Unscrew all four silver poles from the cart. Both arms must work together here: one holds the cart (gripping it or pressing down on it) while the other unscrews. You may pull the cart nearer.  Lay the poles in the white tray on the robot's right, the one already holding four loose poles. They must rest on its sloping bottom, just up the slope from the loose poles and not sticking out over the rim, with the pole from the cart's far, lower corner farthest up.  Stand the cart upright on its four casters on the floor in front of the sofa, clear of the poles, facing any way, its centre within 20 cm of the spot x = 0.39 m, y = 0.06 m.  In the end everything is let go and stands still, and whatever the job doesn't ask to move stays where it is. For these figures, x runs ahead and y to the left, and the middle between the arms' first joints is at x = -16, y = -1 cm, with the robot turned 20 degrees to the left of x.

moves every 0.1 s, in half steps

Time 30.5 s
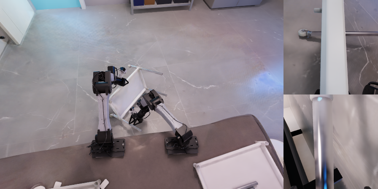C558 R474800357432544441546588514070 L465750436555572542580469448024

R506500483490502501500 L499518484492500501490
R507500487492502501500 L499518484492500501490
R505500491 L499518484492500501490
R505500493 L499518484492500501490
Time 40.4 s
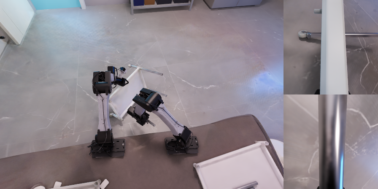C558 R510781369524592531555461574018 L465750436556571543579469447024

R594402586495512529490 L500478500
R603404573495510529490 L502486500
R609400566497510528490 L502494500
R614400556499510530490 L500490500
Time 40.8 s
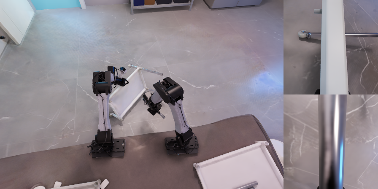C558 R530764380515595526570471565018 L465750436556571543579469447024

R619400543499508528490 L500484500
R625400524499508528490 L500474500
R628402512498508526490 L500464500
R628402494498508526490 L500452500
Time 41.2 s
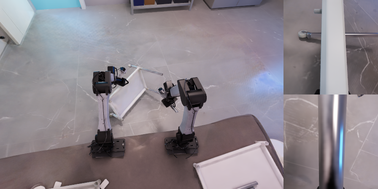C558 R554747386507596526582480553018 L465750436556571543579469447024

R625402484501506528490 L500440500
R621402466503508528490 L500426502
R616400457507508528490 L500412504
R614400449510512525490 L502398504502500500490
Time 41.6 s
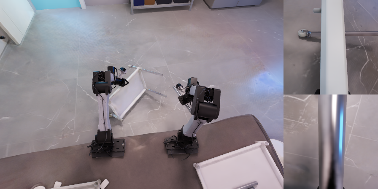C558 R578731379500596528591489539018 L465750435556572541579469447024

R615402445514516525490 L504386504502502498490
R616412431516522521490 L508378501506506497490
R615420421516526519490 L514374501510510497490
R610430409516532517490 L520374498516516497490
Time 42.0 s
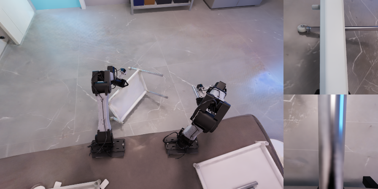C558 R601718365498594533598496517018 L465749429556576533578466448024

R607434404515536513490 L524378498520520496490
R605444394517542508490 L526382498522524496490
R602450388516548504490 L532384497524526494490
R595462377514552503490 L536386495523528492490
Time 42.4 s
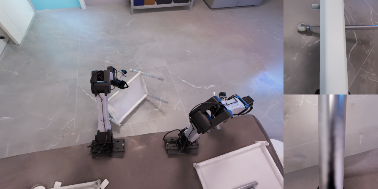C558 R620712344505593536599501485018 L466748423557578527574467442024

R592468371512556499490 L541386492521528490490
R575474360512560495490 L545386492521530490490
R560480352510562495490 L547386490521530488490
R538484344507564493490 L549388487521530486490
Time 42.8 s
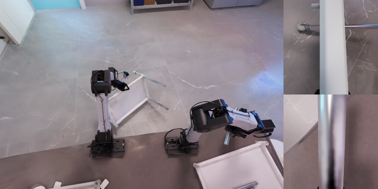C558 R631710317518593533585502448018 L468747417558579520567467434024

R523484339507564493490 L547390486521530486490
R501484337505566491490 L547390488521530484490
R485486337505566491490 L547390488519530484490
R465494341503566492490 L545396490519526484490
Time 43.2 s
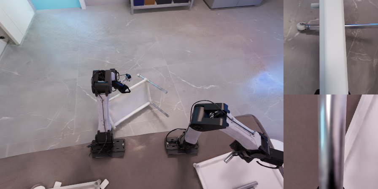C558 R630709287531593522556501417018 L471747410560579511558466426024

R451504344503564492490 L545404492519524484490
R462544357503550494490 L540412502519518484490
R485576365503536492490 L535420511519514484490
R517612384501514492490 L530424519519510484490
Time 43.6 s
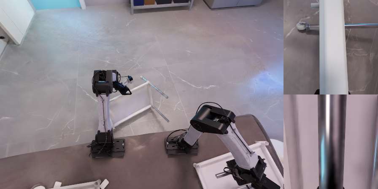C558 R620716262534593513526504404018 L474748406561579507552467421024

R538630394499500488490 L526428524517506484490
R545608423495494484490 L527430526517504484490
R543580444492492481490 L527432528517504484490
R537536462490494481490 L527432528517504484490
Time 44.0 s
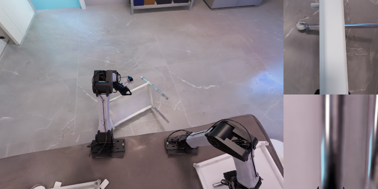C558 R623734253533593514525505403018 L474748406562579507551467420024

R528514475492494483490 L525430528515504485490
R521504486497496486490 L525430528515504485490
R513504493501496488490 L525430528515504485490
R512506497501496490490 L525430528515502485490
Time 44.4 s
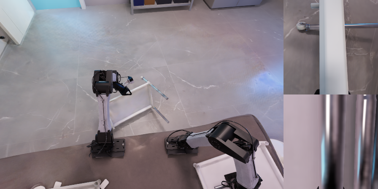C558 R625735251536593511526501404018 L474748406562578507551467420024

R510506499503496492490 L525430528515502485490
R508506499503496494490 L521432528515502487490
R504504502 L517438529515502489490
R504500500 L509452527511500491490
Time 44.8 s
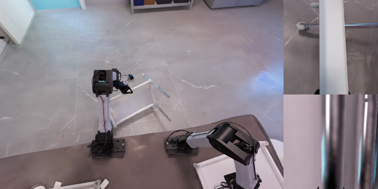C558 R626736251539591513528502404018 L477742408565575509548468418024

R504498498 L504474520508500495490
L501494508
L498508496
L495512494
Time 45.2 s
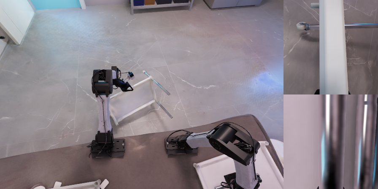C558 R626735251539591513528502404018 L478738410567573511547469417024

L496510496
L496510496
L496510496
L496510496
L496510496
L496510496
L496510496
R502498498498502500514 L498522496
R502500498498502500511 L498534496
R500478498498502500509 L498546496
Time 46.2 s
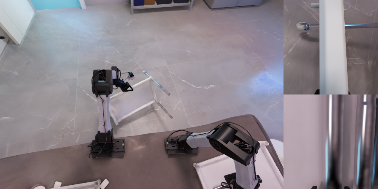C558 R626735251539591513528502404029 L478739410567573511547469417024

R498456500 L495560494
R490414527498500500512 L495568494
R481378554498500500512 L497568492
R477364595500496502523 L497562492
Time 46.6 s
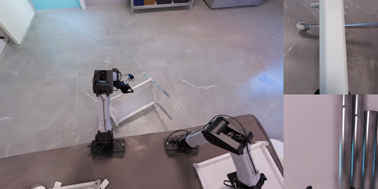C558 R626722253542590510528498404043 L478745410567573511547469417024

R478372629502490504517 L498554496
R499418659507470509514 L498548498
R516456671509454511506 L498544496
R527488676507442513505 L496544496
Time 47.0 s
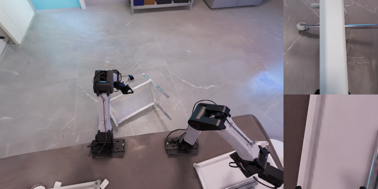C558 R630708278540590520549498413062 L478747410567573511548469418024

R526500674505436512500 L497546494
R518500671501434506500 L497542494
R510500670500434504500 L497540494
R490502670500434502500 L497536494
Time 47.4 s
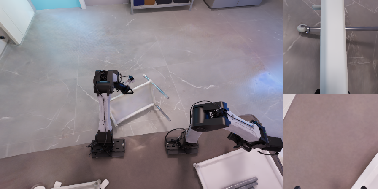C558 R634708309526590534579500439063 L478748410567573511548469418024

R480502669500434502500 L497534494
R459500665500434500506 L497534494
R449500661500434500506 L497532494
R426500654502436502505 L497530494
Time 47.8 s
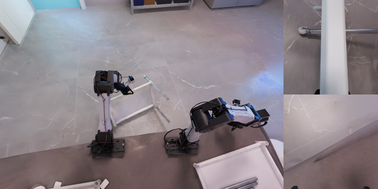C558 R626709338509590542597501475069 L478750410567573511548469418024

R413502645500436502500 L497522494
R398508638499442508500 L498520496
R392510635497446512500 L500518496
R388516629494454519500 L497518494
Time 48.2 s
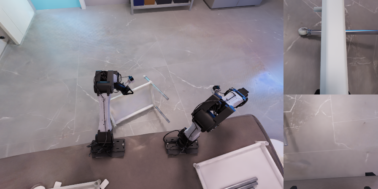C558 R609710362491591541599505512070 L478750410568573511548468418024

R385520625490462521500 L497518494
R379526620483470528500 L497518494
R374528616477476532500 L497518494
R367534607469486537500 L499518492
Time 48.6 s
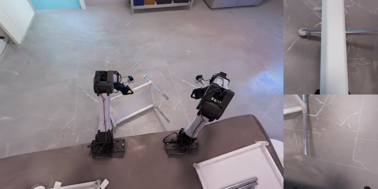C558 R589715384472591529593518533070 L478750410568572511548468418024

R363538599463492538500 L499518492
R353540582455498538500 L499518492
R344540569449500537500 L499518492
R334538550445502533500 L499518492
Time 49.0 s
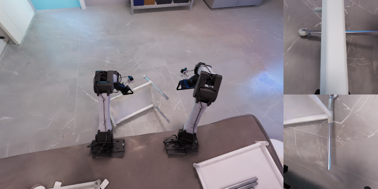C558 R567723402456589510585539535070 L478750410568572511548468418024

R329536536443504530500 L499518492
R334544512444504523500 L499518492
R345550494448506519500 L499518492
R385552477457508512500 L499518492
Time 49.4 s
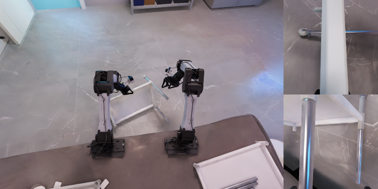C558 R540732408447584489580554527070 L478750410568572511548468418024

R423548471469508507500 L499518492
R462528475480508504500 L499518492
R484512483488508503500 L499518492
R493510485490506503500 L499518492
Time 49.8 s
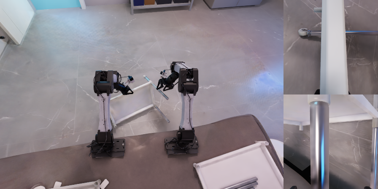C558 R533736406445582485579557521070 L478750411568572511548468418024

R494510482492502503500 L499518492
R496508482492502501500 L497518492
R496508480492502501500 L499518492
R497506484492500501500 L499518492
